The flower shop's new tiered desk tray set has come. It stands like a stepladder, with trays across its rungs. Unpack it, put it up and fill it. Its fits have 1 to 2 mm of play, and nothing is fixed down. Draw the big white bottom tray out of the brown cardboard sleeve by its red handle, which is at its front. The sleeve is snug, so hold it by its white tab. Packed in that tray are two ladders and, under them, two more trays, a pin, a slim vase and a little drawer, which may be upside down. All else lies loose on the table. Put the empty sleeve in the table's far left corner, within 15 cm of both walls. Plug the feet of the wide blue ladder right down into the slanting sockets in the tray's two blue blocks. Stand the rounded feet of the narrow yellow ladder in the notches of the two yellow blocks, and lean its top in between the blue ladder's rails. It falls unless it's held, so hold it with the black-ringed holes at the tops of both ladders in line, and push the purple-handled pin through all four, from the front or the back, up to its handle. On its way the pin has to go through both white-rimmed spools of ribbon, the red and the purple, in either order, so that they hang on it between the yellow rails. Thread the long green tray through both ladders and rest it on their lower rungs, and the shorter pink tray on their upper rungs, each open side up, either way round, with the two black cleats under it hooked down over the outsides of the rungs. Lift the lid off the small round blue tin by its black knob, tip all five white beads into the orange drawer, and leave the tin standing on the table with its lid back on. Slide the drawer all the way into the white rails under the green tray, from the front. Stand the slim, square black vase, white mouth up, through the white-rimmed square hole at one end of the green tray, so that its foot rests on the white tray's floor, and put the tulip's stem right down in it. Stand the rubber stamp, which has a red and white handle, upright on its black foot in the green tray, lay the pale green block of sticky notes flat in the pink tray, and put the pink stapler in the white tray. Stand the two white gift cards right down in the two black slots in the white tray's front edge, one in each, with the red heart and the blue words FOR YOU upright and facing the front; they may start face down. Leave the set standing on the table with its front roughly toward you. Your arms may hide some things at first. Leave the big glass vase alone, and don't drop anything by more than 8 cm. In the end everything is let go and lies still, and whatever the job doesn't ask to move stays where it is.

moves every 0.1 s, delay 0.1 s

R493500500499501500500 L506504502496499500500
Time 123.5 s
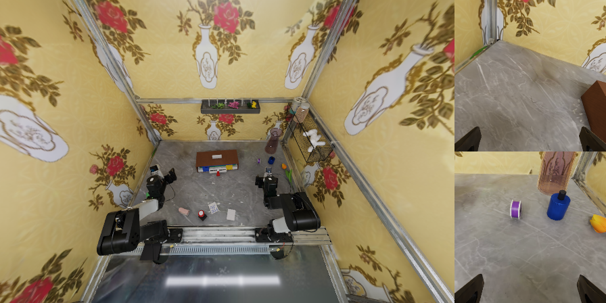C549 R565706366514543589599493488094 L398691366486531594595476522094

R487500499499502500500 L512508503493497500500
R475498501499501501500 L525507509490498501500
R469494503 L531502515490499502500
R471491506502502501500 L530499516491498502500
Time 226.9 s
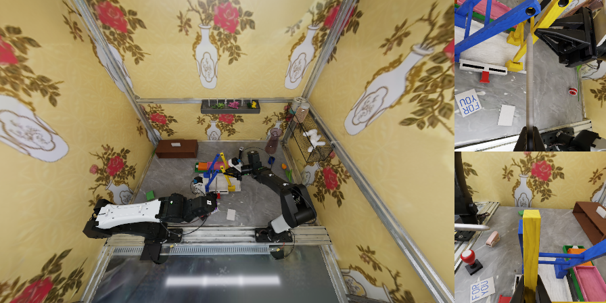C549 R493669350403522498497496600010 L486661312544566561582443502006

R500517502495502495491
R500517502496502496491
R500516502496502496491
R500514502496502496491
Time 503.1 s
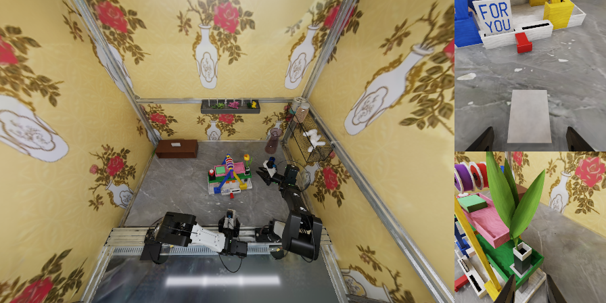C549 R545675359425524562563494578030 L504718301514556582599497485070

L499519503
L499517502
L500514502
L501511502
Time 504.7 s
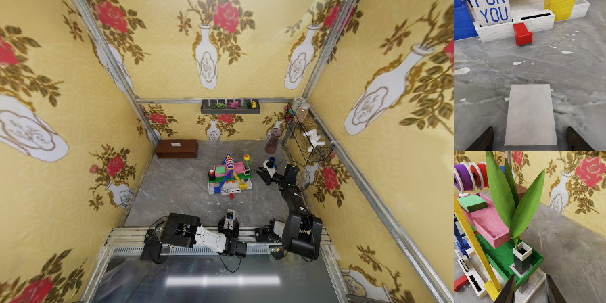C549 R545675359425524562563494578030 L503722301514555582599499484070

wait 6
L500502500499499500460
L500502500499499500460
L501501499499499500460
L502501499498500500460
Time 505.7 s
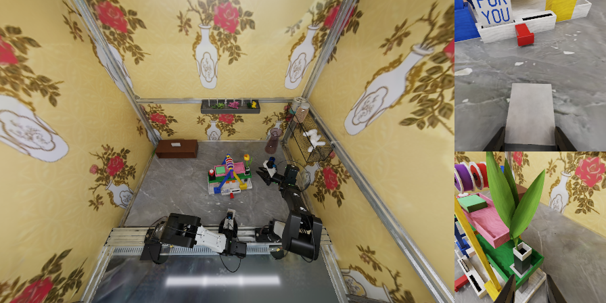C549 R545675359425524562563494578030 L503722302513555583599500484047

L502501499498500499460
L502500499499500499460
L500492499498500498490
L498484499498500497490
L499473499498500496490
L500462499498500495490
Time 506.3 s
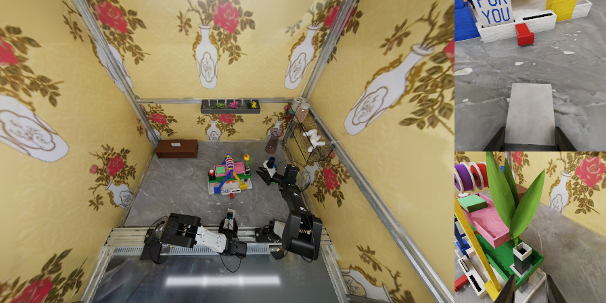C549 R545675359425524562563494578030 L503722301514556581599498485047

L499459500498500496490
L498459501498500497490
L495466502494499498490
L491472504491498498490
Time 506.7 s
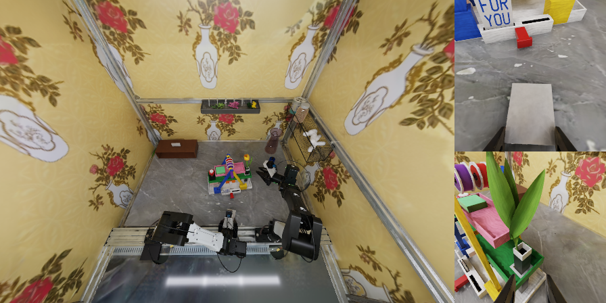C549 R545675359425524562563494578030 L503715299515563576599494485047

L486476507486496498490
L482478508482495498490
L477481507480495498490
L475483506478496499490
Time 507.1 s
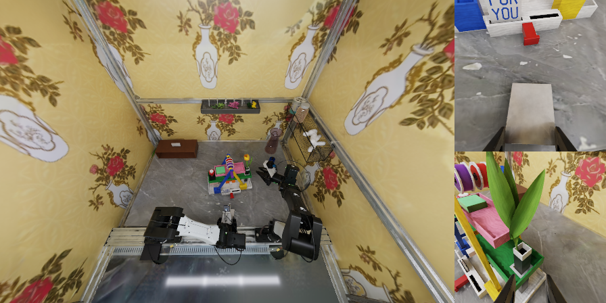C549 R545675359425524562563494578030 L500712301514575565599488493047

L474485504478496499490
L475485503477497499490
L475486502477498499490
L475486501477498499490
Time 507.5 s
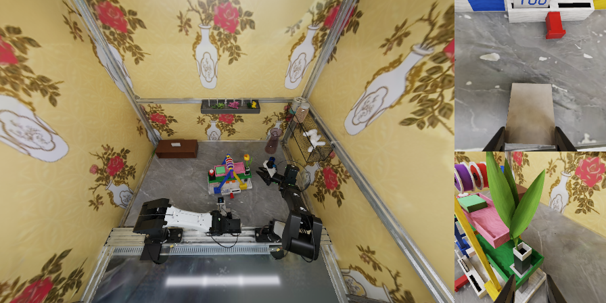C549 R545675359425524562563494578030 L494710302513589545598483505047

L475486500477498498490
L474487500477499498490
L474487499477499498490
L474487498477499497490
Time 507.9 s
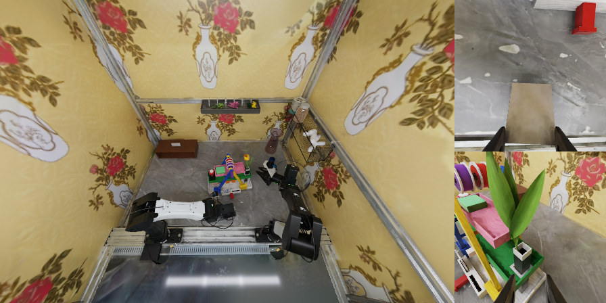C549 R545675359425524562563494578030 L488708304514597521597483517047

L475486497477500496490
L474487497476500496490
L475486497476500496490
L475487496476500496490
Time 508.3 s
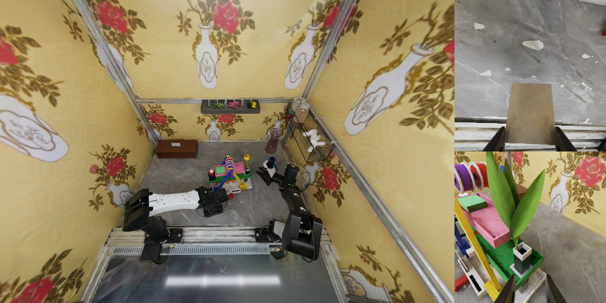C549 R545675359425524562563494578030 L482707306517598497595484528047

L475486494477500495490
L476485494477500494490
L476485494477500494490
L476486493477500494490
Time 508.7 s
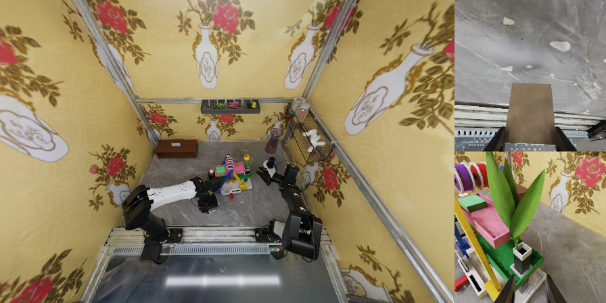C549 R545675359425524562563494578030 L476705307523594475591488539047

L477488493476500494490
L477488493476500494490
L478487494477499493490
L479486495478498493490
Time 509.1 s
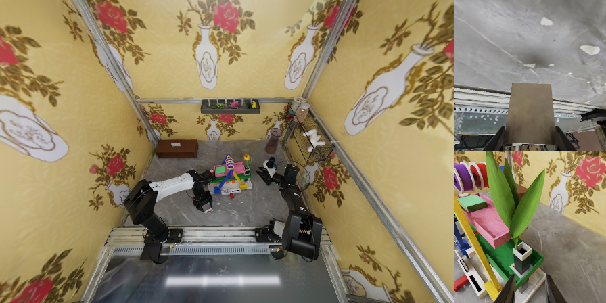C549 R545675359425524562563494578030 L469705308530584454588495547047

L482487496481498493490
L485489497483499494490
L489494496489501495490
L492498496493501496490
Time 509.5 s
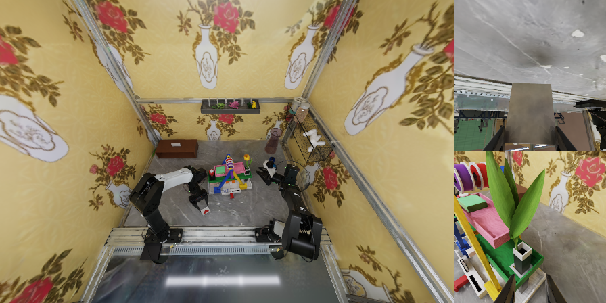C549 R545675359425524562563494578030 L464705309537572441585499553047

L494501494496502497490
L495503493497502498490
L495505493498502499490
L495505495
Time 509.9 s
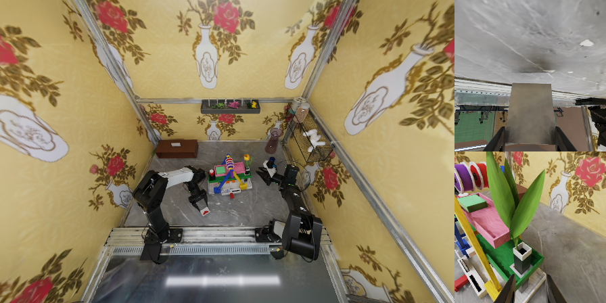C549 R545675359425524562563494578030 L464707309538570439585500553047

L495502496
L495502495
L495502495499502500490
L494503494
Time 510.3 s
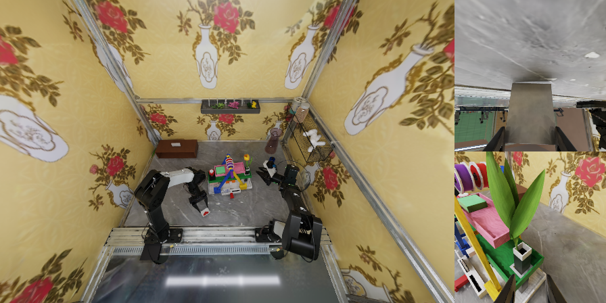C549 R545675359425524562563494578030 L464710309538570439585500553047

L494501495
L494500496
L493500496500503501490
L493500496501503501490
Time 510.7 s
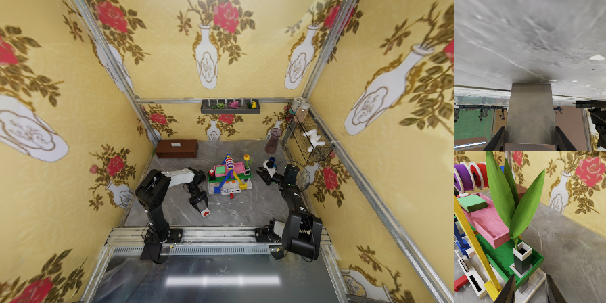C549 R545675359425524562563494578030 L464710308540568438584500554047

L493500496501503501490
L493500496501503501490
L493500496501503501490
L494500497501503502490
L495500497501502502490
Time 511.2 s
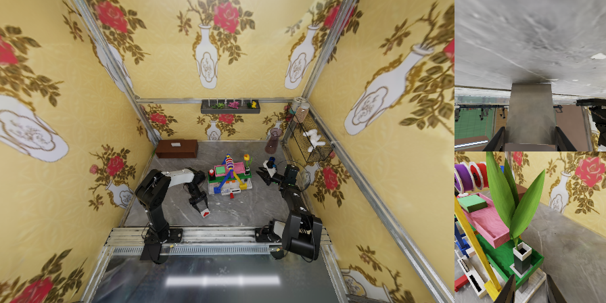C549 R545675359425524562563494578030 L464710308540567438585499553047

L495500498501502502490
L495500498500501503490
L495500498
L496500499
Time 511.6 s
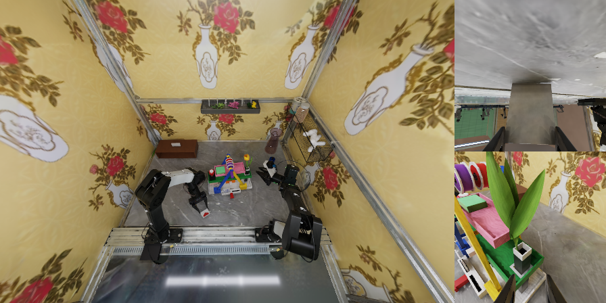C549 R545675359425524562563494578030 L464710307539567437585500552047

L497500500
hold
hold
hold
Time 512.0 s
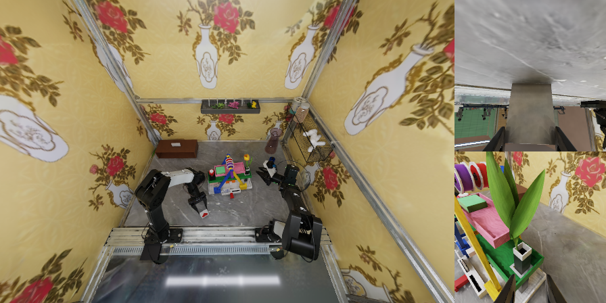C549 R545675359425524562563494578030 L463710307537568437586501552047

hold
L501499501
L501499501501500499524
L502499501501500499524
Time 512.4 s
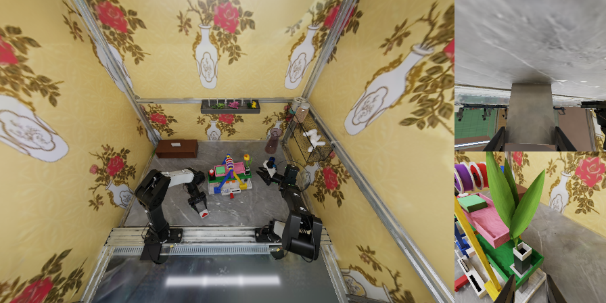C549 R545675359425524562563494578030 L462710307537569437586501551048

L502499501500500499521
L505497500499499497500
L505496500499499497500
L505496500499499497500
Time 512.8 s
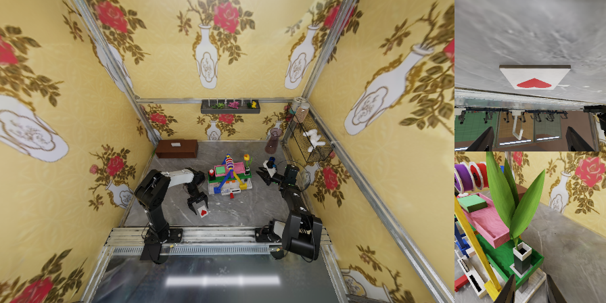C549 R545675359425524562563494578030 L461711307534570438586502550069

L505496500499499497500
L505497500499499497500
L503490500
L501484499
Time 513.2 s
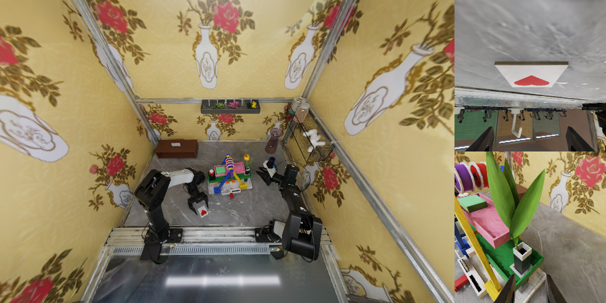C549 R545675359425524562563494578030 L462710307536569437586501551069

L500483499502504498500
L499484497503507498500
L497492495505513497500
L495498492507517497500
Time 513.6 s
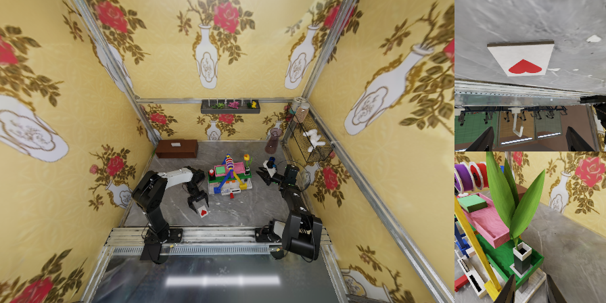C549 R545675359425524562563494578030 L463706308537570439587496548069

L493503491509521496500
L492505491511524495500
L490506492512525495500
L489507492512526495500
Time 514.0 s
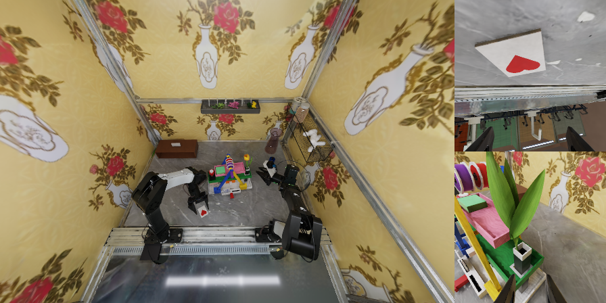C549 R545675359425524562563494578030 L463706305529573438595486529069

L489508492512527495500
L489509493512527495500
L489510494512527494500
L489510496513527494500
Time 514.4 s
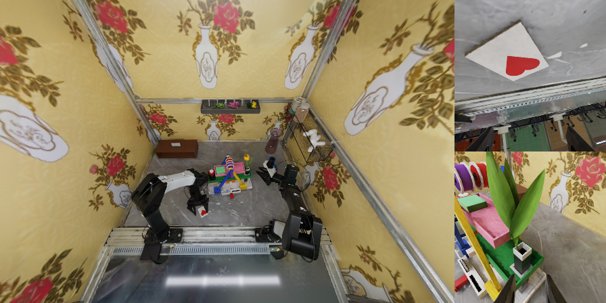C549 R545675359425524562563494578030 L461708302520578440598478504069

L490509498513528493500
L491509499513528493500
L491509501513528493500
L491509502512528494500
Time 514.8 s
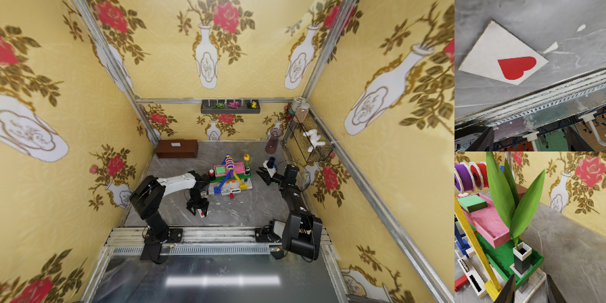C549 R545675359425524562563494578030 L458710300510583445592471474069

L492508503512528494500
L493508504512529494500
L494507505512529494500
L494507506512529494500
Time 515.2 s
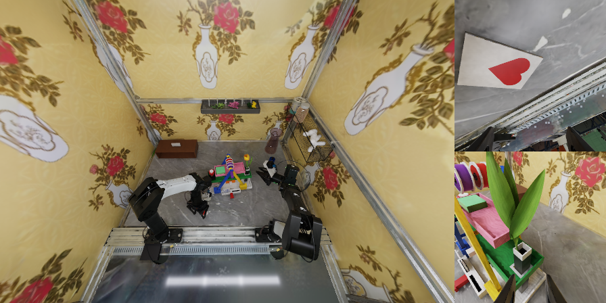C549 R545675359425524562563494578030 L457711301503587452580469448069

L495507507512529495500
L495507507511529495500
L496506507511529495500
L496506508511529495500
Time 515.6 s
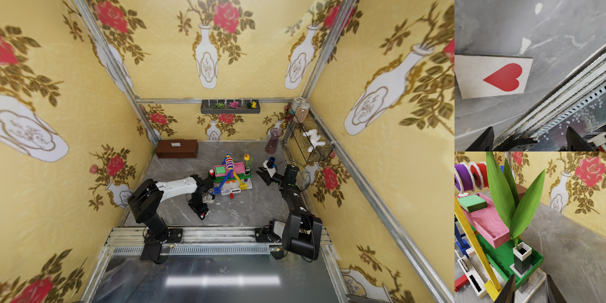C549 R545675359425524562563494578030 L457712301497591458564469429069

L496505508511529495500
L497505508511529496500
L498505509511529496500
L498505509511530496500
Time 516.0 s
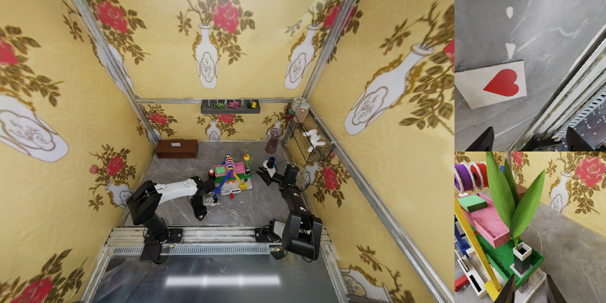C549 R545675359425524562563494578030 L456713302492594468538474411069

L498505509510530496500
L498505509510530497500
L500504510510530497500
L500504510510530498500
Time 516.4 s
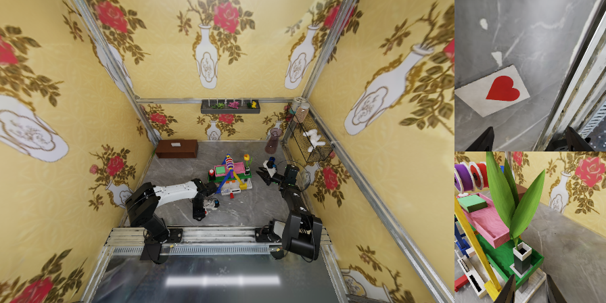C549 R545675359425524562563494578030 L456713303488596476515478404069

L501503510510530498500
L500503510510530498500
L501502510510530498500
L501502510510530499500
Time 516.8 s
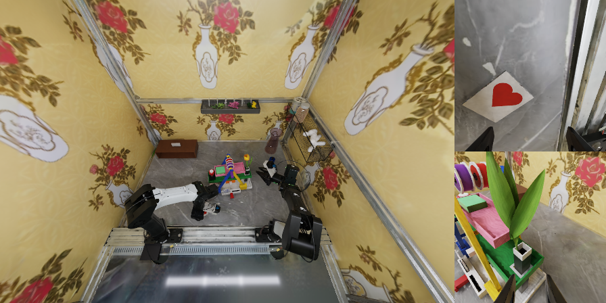C549 R545675359425524562563494578030 L456714304485598486487485402069

L503501510510530499500
L503501510510529500500
L503500511509529500500
L503500511509529500500
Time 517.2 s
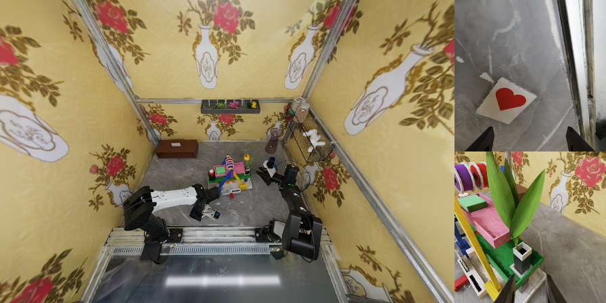C549 R545675359425524562563494578030 L457713305484599497460491409069

L504499511509530501500
L504499510510530501500
L506498509510530501500
L506498509510529501500
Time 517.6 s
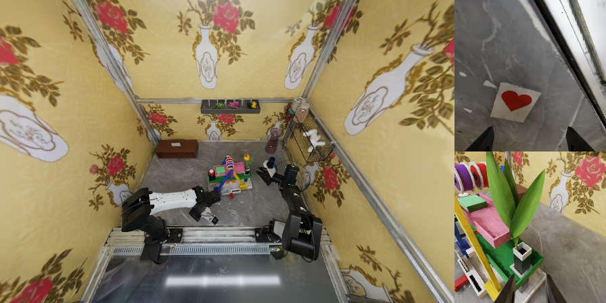C549 R545675359425524562563494578030 L458713307484599507436496423069

L506497509509527501500
L505498509509525501500
L504498508508520501500
L504499507507516501500
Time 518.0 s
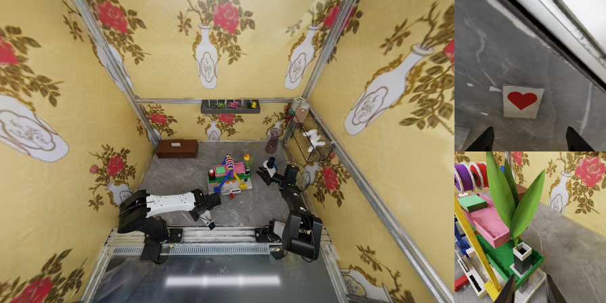C549 R545675359425524562563494578030 L459712308487598516420499440069

L504500507506511501500
L503500506505507500500
L502501505504504500500
L501501505503503500500
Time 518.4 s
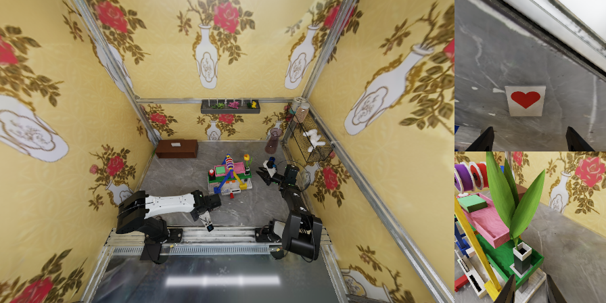C549 R545675359425524562563494578030 L460712308487597519416499446069

L502500505503502500500
L502500505503502500500
L501501504503501500500
L501501502
